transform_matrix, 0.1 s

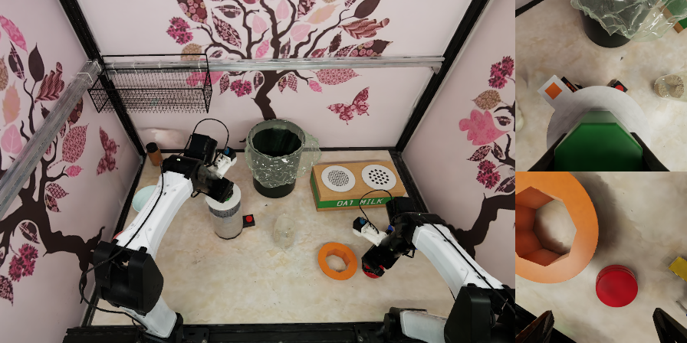R 202 -294 90, 9 14 -99, 65 -75 -5, 91. L 374 167 227, 40 -27 -87, -56 -83 0, 56. Camera -132 62 905, 65 0 -76, -2 -100 -1
right matrix: 0.751 0.654 0.090 0.202 0.640 -0.754 0.145 -0.294 0.162 -0.051 -0.985 0.090; gripper: 0.091
left matrix: 0.721 -0.564 0.403 0.374 -0.494 -0.826 -0.271 0.167 0.485 -0.004 -0.874 0.227; gripper: 0.056

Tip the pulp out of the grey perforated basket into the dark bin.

right matrix: 0.695 0.698 0.174 0.214 0.636 -0.709 0.304 -0.264 0.336 -0.100 -0.937 0.111
left matrix: 0.701 -0.572 0.425 0.374 -0.491 -0.820 -0.293 0.166 0.516 -0.003 -0.856 0.280; gripper: 0.015
